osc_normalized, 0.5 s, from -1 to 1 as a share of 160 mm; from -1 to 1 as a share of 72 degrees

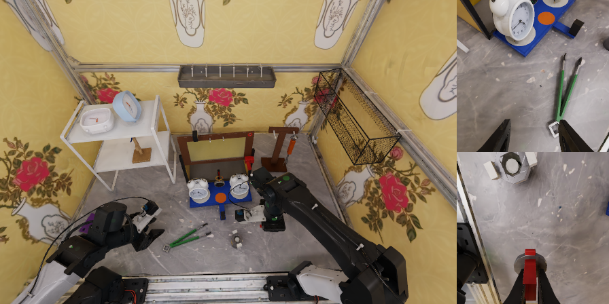R 174 -211 134, -1 -2 -100, 100 0 -1, 11. L 178 179 118, 47 -51 -72, -73 -68 0, 53. Camera -63 -63 801, 65 -2 -76, -2 -100 1

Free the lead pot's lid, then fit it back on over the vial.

[-0.129, 0.521, -0.170, -0.006, -0.002, 0.232, 1.00, 0.268, 0.654, 0.442, 0.019, 0.011, 0.445, 0.04]
